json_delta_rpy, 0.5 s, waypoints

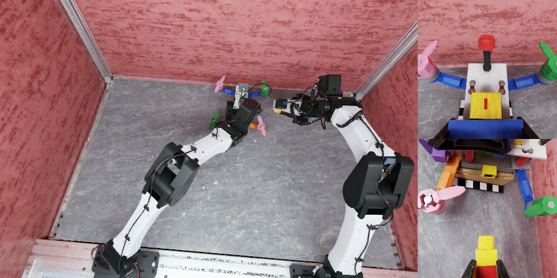R 542 -191 121, 42 54 -73, 89 -7 46, 19. L 577 -31 107, 92 -6 -40, -5 -100 3, 56. Camera 25 54 827, 47 3 -88, 8 -100 1

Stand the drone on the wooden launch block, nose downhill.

{"right": {"position": {"x": -0.2, "y": 0.2, "z": 0.1}, "rotation": {"roll": 0.1, "pitch": 0.0, "yaw": 0.0}, "grip": 0.18}, "left": {"position": {"x": -8.8, "y": 3.7, "z": -7.9}, "rotation": {"roll": 1.3, "pitch": 1.6, "yaw": -0.5}, "grip": 0.45}}
